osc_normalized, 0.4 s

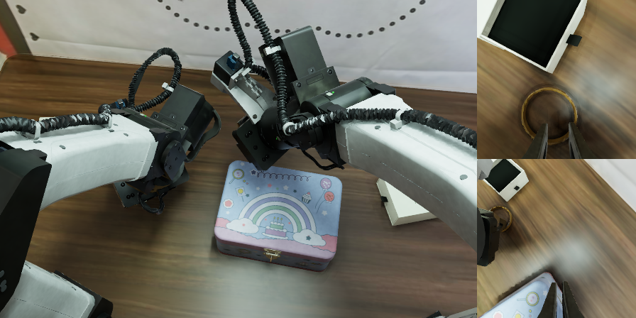R 292 27 117, 33 48 -81, 80 -60 -4, 6. L 249 188 26, 29 35 -89, 60 -80 -12, 21. Camera -76 -3 708, 49 5 -87, 11 -99 0

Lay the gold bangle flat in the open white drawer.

[-0.003, 0.007, -0.002, 0.009, 0.004, 0.004, 0.90, 0.004, 0.001, -0.002, -0.003, 0.005, -0.003, 0.54]
